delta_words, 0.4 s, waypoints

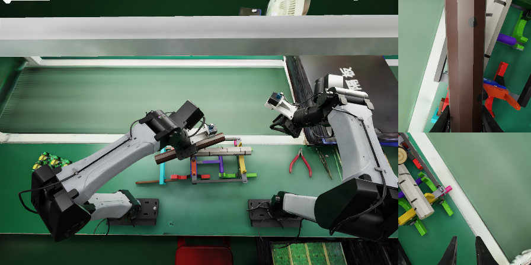R 260 593 274, -43 88 21, 55 7 83, 24. L -40 630 201, 24 97 8, 34 0 -94, 36. Camera 773, -1 92 38, 100 2 0

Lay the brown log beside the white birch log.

R right 0 open 1 L right 55 up 6 near 29 cw 10 tipright 1 close 36
